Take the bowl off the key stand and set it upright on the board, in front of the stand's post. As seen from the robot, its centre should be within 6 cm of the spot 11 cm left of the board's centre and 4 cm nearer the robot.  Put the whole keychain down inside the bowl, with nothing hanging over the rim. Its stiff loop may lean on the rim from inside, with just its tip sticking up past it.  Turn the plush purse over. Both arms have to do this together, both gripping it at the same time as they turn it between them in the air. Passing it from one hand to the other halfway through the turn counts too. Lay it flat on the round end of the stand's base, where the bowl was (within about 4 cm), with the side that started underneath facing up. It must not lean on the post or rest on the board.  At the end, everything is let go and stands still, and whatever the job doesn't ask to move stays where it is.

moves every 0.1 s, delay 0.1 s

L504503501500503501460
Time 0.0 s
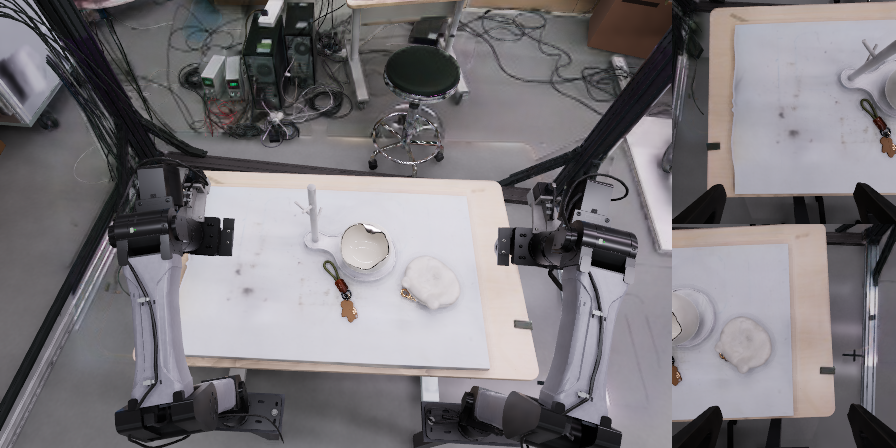C558 R593672343504588547600499493092 L440671349502587549600500495092

L509506501500506502460
L519513503499513505472
L527517504500520507491
L531518505502524509495
L530516506503525510500
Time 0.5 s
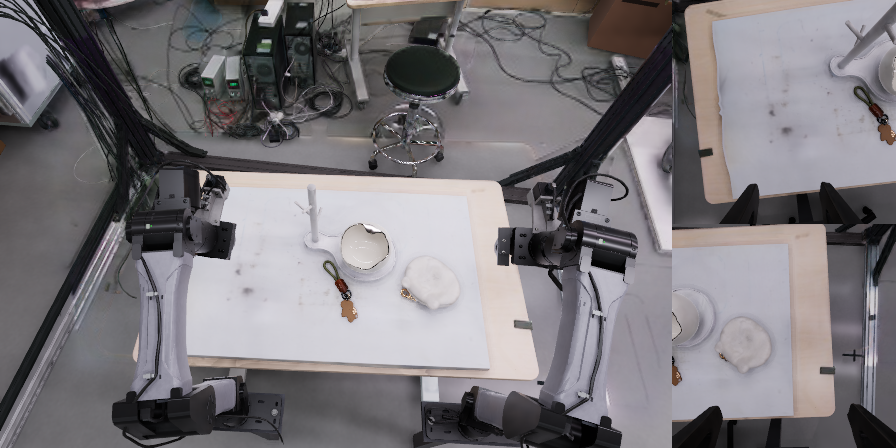C558 R593672343504588547600499493092 L447677350507590544598502481044

L530513506505525510500
L530513507505525510500
L530514507505525510500
L530515507505526510500
L530516508504526510500
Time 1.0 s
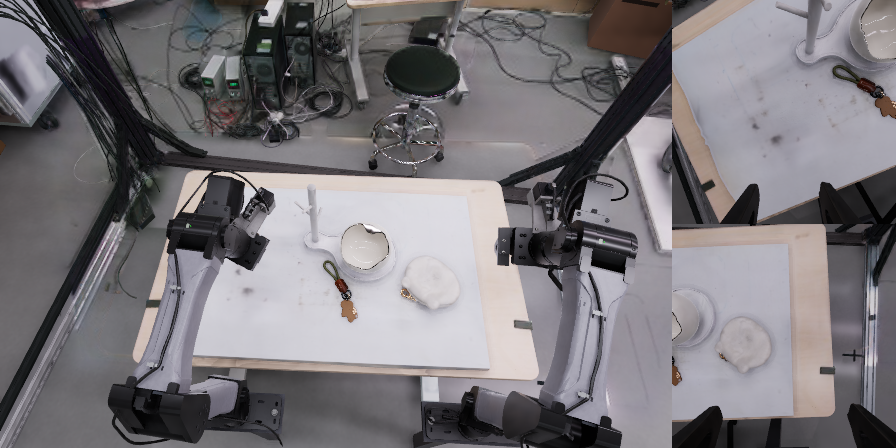C558 R593672343504588547600499493092 L461686350512591540586511450044

L530518509503526510500
L531520510502526511500
L531523510501526511500
L532524510501526511500
L531524509501526510500
